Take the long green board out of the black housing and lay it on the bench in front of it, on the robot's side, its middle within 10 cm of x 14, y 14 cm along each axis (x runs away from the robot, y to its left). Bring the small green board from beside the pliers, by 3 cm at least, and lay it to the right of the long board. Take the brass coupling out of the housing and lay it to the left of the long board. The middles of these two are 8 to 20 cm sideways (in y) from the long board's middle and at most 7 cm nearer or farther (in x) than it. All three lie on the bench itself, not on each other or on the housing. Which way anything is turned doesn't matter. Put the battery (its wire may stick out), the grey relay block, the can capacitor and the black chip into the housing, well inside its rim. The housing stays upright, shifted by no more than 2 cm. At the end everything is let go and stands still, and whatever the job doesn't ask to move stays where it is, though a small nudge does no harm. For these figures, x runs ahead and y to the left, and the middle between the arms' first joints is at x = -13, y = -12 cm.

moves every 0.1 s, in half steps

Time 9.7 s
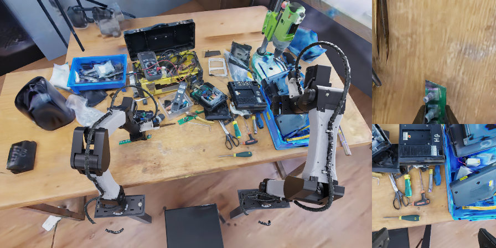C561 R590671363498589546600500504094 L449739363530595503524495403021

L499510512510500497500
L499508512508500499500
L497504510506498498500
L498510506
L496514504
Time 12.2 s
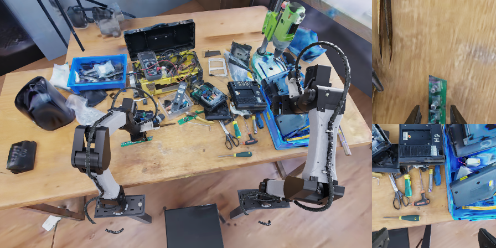C561 R590671363498589546600500504094 L449740366531595505525498403033

L537418517504494500495
L560438523502490498495
L578464524498488500495
L555484514496488502500
L551500522496484502500
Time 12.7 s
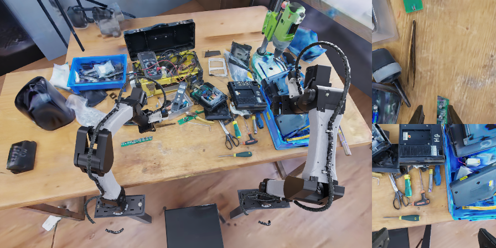C561 R590671363498589546600500504094 L461729371533594509526500404026

L554508526496482504500
L567506541498482504500
L556504534500486504500
L555502536502484504500
L557504538502482504500
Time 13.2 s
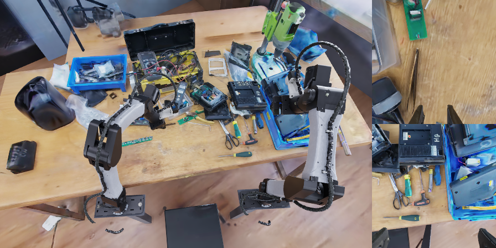C561 R590671363498589546600500504094 L472730376532594508533497406026

L571506549504480504500
L557508536504484502500
L552510534504484502500
L547508536504484502500
L551504544506484502500
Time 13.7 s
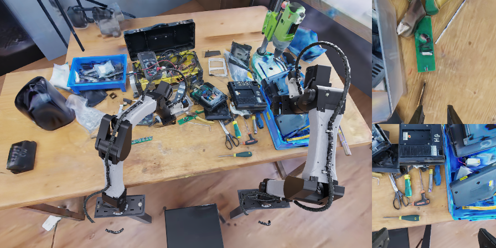C561 R590671363498589546600500504094 L484732383532594510540497408026

L547508536504488504500
L540508525504490504500
L521506518502490504500
L515506513502490504500
L515506513502492504500
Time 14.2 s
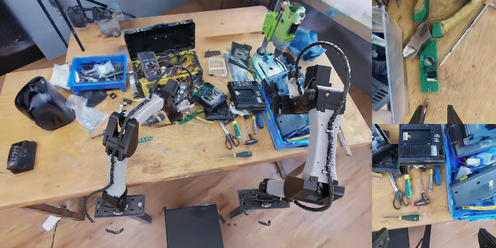C561 R590671363498589546600500504094 L490732387532594512543497410026

L519508515504494504500
L519508513504494504500
L517510513504494506500
L517508515504494504500
L517506515504494504500
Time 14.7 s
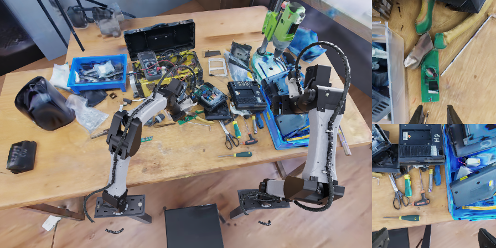C561 R590671363498589546600500504094 L494733389531594513545497411026

L511506509504496504500
L506506506504496504500
L504504504504498504500
L502504506504498504500
L502504506504498504500
L502504506504498504500
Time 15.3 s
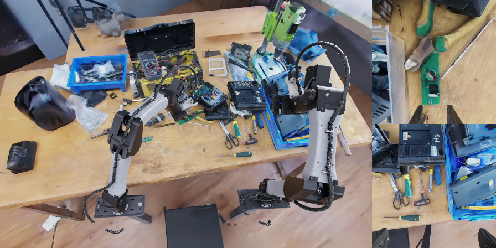C561 R590671363498589546600500504094 L494733389530594513546498411026

L504504504
L504504504
L504500504
L502500506
L502498506
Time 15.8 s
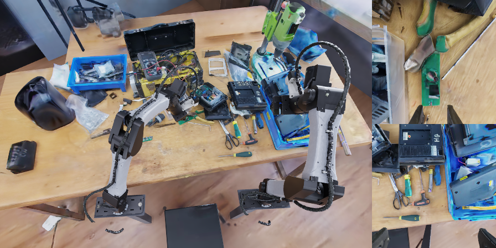C561 R590671363498589546600500504094 L495734389529595514546499411026

L502498504
hold
hold
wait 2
L502514500
L504528502
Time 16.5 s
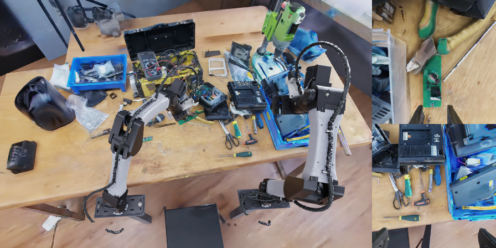C561 R590671363498589546600500504094 L495734390529594515546500411026

L502530500
L500536496
L499536492
L497532492
L497532490
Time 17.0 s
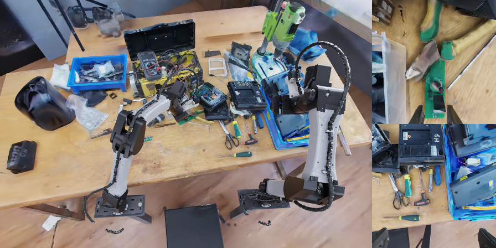C561 R590671363498589546600500504094 L496738391530594516546500411026

L497530490
L497530490
L497532490
L495532488
L495530488
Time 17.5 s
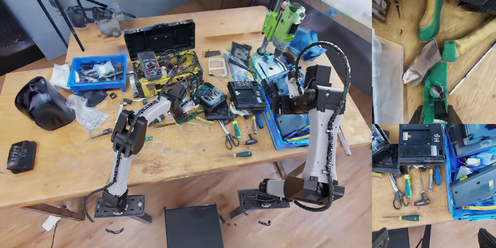C561 R590671363498589546600500504094 L496741391530594516546501411026

L495524488
L497518488
L495516488
L495516486
L495516486494500502495
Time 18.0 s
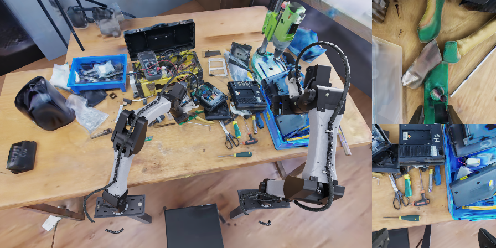C561 R590671363498589546600500504094 L496742391530594517546501411025

L495516486494500504495
L495512488496500502490
L497508490496500502490
L499504492498500502491
L502496498500500500493
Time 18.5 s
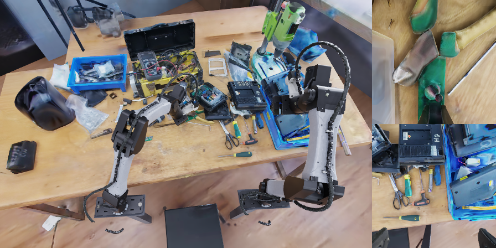C561 R590671363498589546600500504094 L495745390529595515547499412012

L502496500500500500494
L502496500500500500494
L502496500500500500495
L502496500500500500505
hold
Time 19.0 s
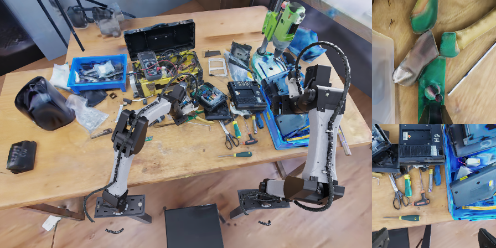C561 R590671363498589546600500504094 L495745390529595514547499412012

hold
hold
hold
L498496504
L498496504
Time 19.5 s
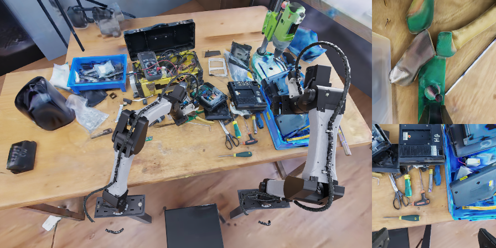C561 R590671363498589546600500504094 L495744389529595514547499412012

L500496504
L500498504
L500498504
L500498504
L500498504
L500498504
L500498504
L502498502
L502498502
L502498502
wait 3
L494496498498500504500
L486494495495500508500
L477490488493500512500
L467492484493502516500
L460480477495502512500
L452466476498502506500
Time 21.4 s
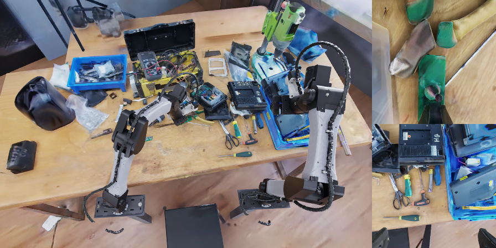C561 R590671363498589546600500504094 L493744388525596511547499412012

L448434472502502496500
L448404468507504490500
L449400456507516488500
L450416442505526488500
L446446424498534494500
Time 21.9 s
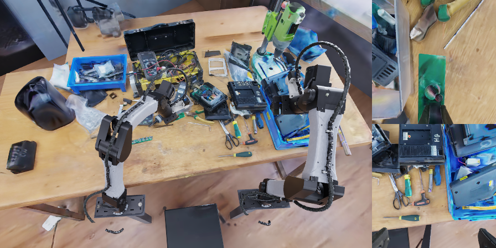C561 R590671363498589546600500504094 L482729383529594516543502410012

L438480413494540498500
L439496409492542499500
L439500409494546500500
L444516416496538498500
L454528424498530496500
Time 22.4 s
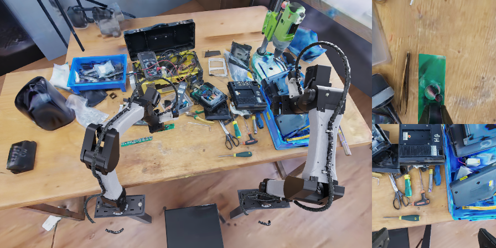C561 R590671363498589546600500504094 L469730369530595507525499403012

L463536435498524496500
L477526456500518494500
L492522477503512492500
L499520488503508492500
L503522488503506492500
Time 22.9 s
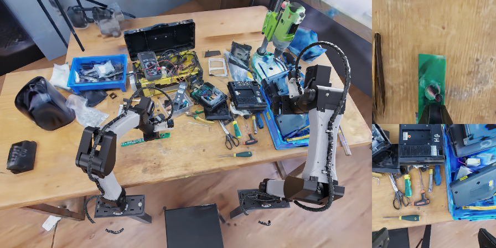C561 R590671363498589546600500504094 L465737363530595505518499402012

L503524488500506494500
L503524486498504496500
L503518486496504496500
L501520484494504496500
L501526480492504495500
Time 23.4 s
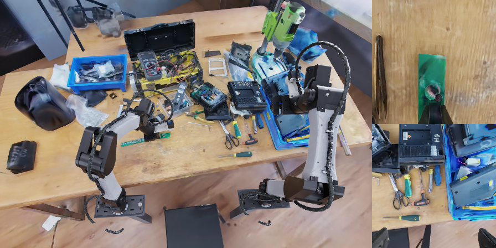C561 R590671363498589546600500504094 L465739364532595508517503402012

L500532478492504497500
L500534478490504497500
L500528478490504497500
L499520480492504497500
L500516478492502497500
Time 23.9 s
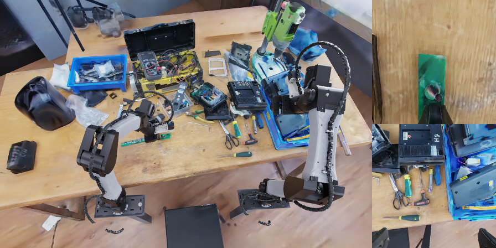C561 R590671363498589546600500504094 L465742364532595508517503401012

L500514478490502497500
L500514478490502497514
L500512478490502497513
L498512478490502497509
L497510482492502499500
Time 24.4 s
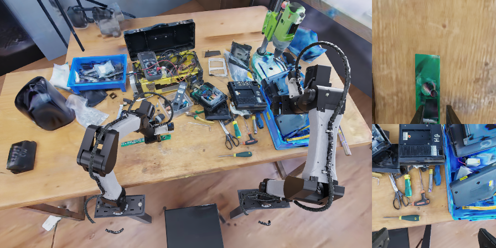C561 R590671363498589546600500504094 L465743363533594506516501401024

L499506488
L500502494
L500502496
L500500496
hold
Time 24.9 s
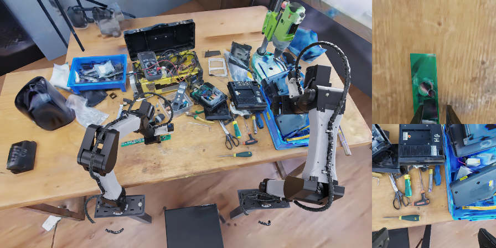C561 R590671363498589546600500504094 L465743362533594504516499401024

hold
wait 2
L500484502
L500470502
L498440504
L499410512
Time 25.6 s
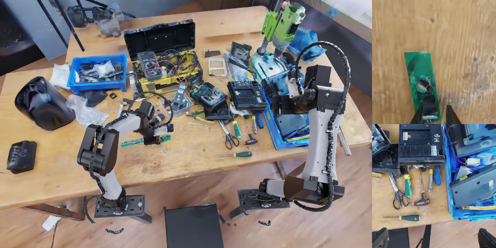C561 R590671363498589546600500504094 L465742360532595501516495401024

L478384530508506501509
L453374543508512503509
L430402547504516506505
L421436538499522510500
L424470524493524514500
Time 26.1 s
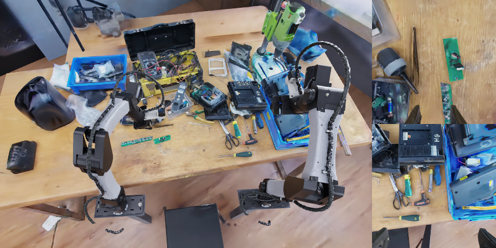C561 R590671363498589546600500504094 L455722372532595505511502401033

L422494524491526515500
L420498530495526516500
L417496538499526516500
L415502542499526516500
L417508542499528516500
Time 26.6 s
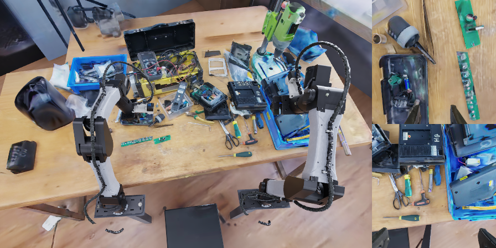C561 R590671363498589546600500504094 L441723381526596499498500400033

L417516540499526516500
L423524532499526516500
L432526527499522514500
L442524522499520514500
L452520521499516512500
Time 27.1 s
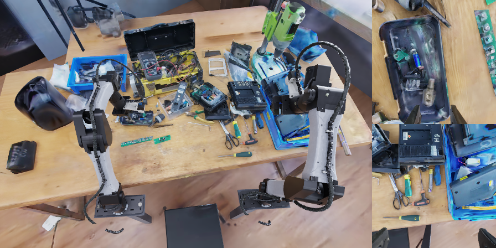C561 R590671363498589546600500504094 L429729388521598496486499401033

L459514517499512512500
L471506510499508510500
L473506506499506508500
L476508504499506508500
L473510508499504508500
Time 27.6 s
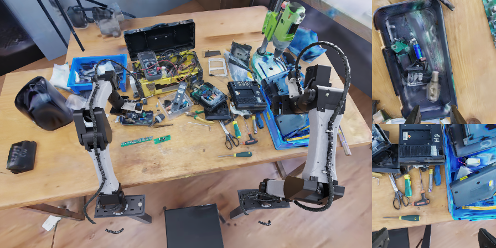C561 R590671363498589546600500504094 L426731390519598495481499402033

L473512510499504508500
L473512512499504508500
L473510512501504508500
L477506510501502508500
L479502508501502508500
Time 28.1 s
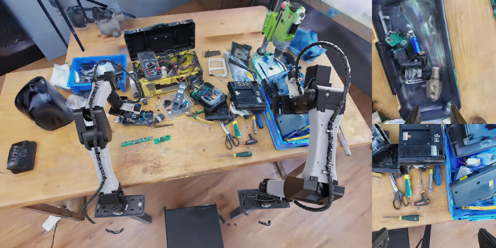C561 R590671363498589546600500504094 L424733390518598494479498402033

L483500509502502506500
L485500509502500506500
L485500507502500506500
L486500505502500506500
L488500505
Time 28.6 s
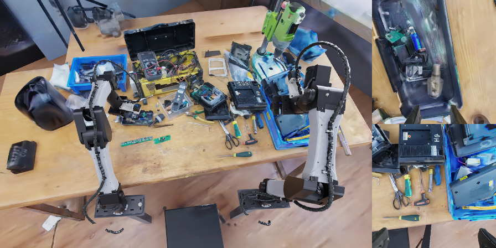C561 R590671363498589546600500504094 L422733391517598495478498402033

L490500503
L494500504
hold
hold
hold
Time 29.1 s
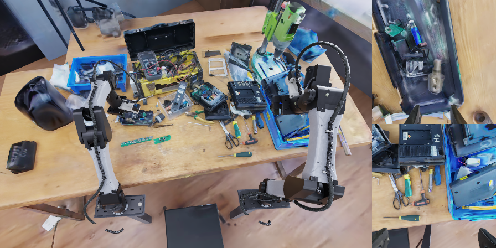C561 R590671363498589546600500504094 L421733392515599495478498402033

hold
L506516498
L510528497
L510530495
L513532493
L510530497
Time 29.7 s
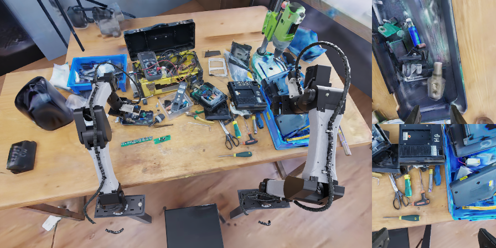C561 R590671363498589546600500504094 L421737392515599496478499402033

L512528497
L512526495
L514526495
L515526493
L515526491
